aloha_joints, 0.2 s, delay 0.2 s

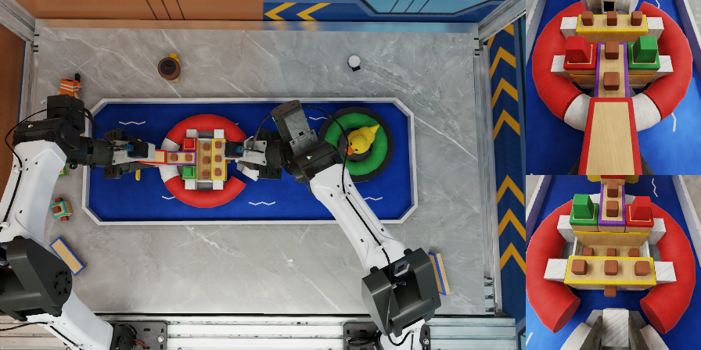R joints 27 130 99 -31 -39 -53, 419 30 68, 4 73 -68, 100 -1 5, 22. L joints 7 129 99 -69 45 101, 414 245 62, 1 -71 -71, -100 -1 0, 31. Camera 301 -10 860, 10 -1 -100, 1 -100 1
[0.128, 2.247, 1.728, -1.196, 0.778, 1.763, 0.33, 0.476, 2.265, 1.720, -0.546, -0.684, -0.933, 0.23]

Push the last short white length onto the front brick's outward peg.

[0.128, 2.247, 1.728, -1.196, 0.778, 1.763, 0.00, 0.477, 2.290, 1.723, -0.543, -0.727, -0.918, 0.00]
